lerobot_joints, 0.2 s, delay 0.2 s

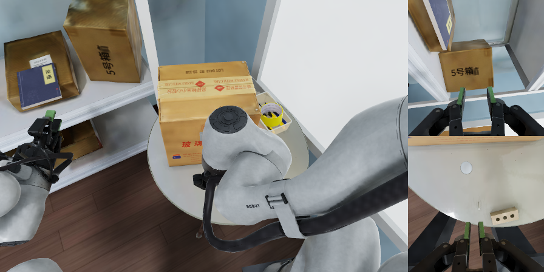R joints 57 -28 -39 -171 -30 146 51, 282 -90 120, 1 2 -100, -6 -100 -2, 17. L joints -61 -76 103 -147 -129 152 136, 537 347 220, 99 -16 4, -5 -6 100, 40. Camera 8 2 838, 54 -11 -84, -18 -98 1
{"right_j1.pos": 56.8, "right_j2.pos": -27.7, "right_j3.pos": -38.8, "right_j4.pos": -170.5, "right_j5.pos": -29.6, "right_j6.pos": 145.8, "right_j7.pos": 51.3, "right_grip.pos": 18, "left_j1.pos": -61.2, "left_j2.pos": -76.4, "left_j3.pos": 103.5, "left_j4.pos": -147.2, "left_j5.pos": -128.9, "left_j6.pos": 152.4, "left_j7.pos": 135.7, "left_grip.pos": 44}

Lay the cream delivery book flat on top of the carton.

{"right_j1.pos": 57.5, "right_j2.pos": -20.0, "right_j3.pos": -40.9, "right_j4.pos": -170.5, "right_j5.pos": -29.7, "right_j6.pos": 152.4, "right_j7.pos": 50.1, "right_grip.pos": 18, "left_j1.pos": -67.8, "left_j2.pos": -74.6, "left_j3.pos": 108.3, "left_j4.pos": -143.3, "left_j5.pos": -141.2, "left_j6.pos": 142.4, "left_j7.pos": 141.9, "left_grip.pos": 44}
